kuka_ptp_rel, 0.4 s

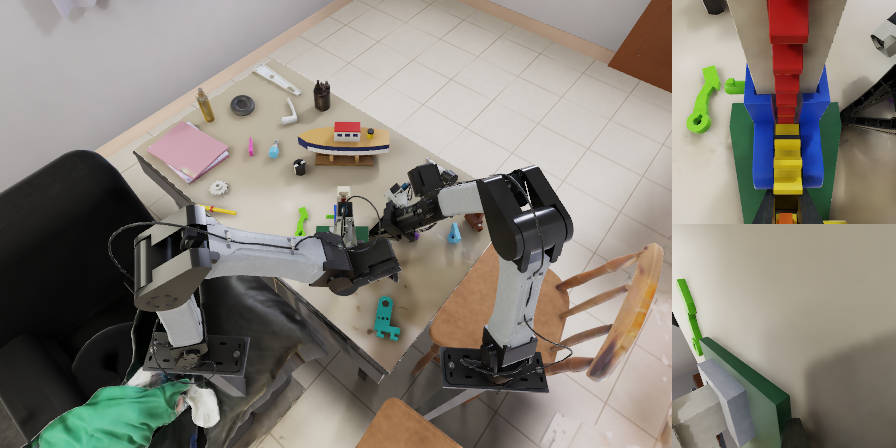R joints 21 113 56 -11 -44 32, 314 -63 11, 0 74 -67, -4 -67 -74, 0. L joints -72 100 64 -37 -45 -67, 224 10 102, 74 3 -68, 4 -100 -1, 14. Camera -189 0 857, 53 3 -85, 5 -100 -1

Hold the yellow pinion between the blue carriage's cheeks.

L: PTP_REL {A1 -0.01, A2 -0.03, A3 0.00, A4 -0.05, A5 0.01, A6 -0.03}
L: GRIP(0.0)
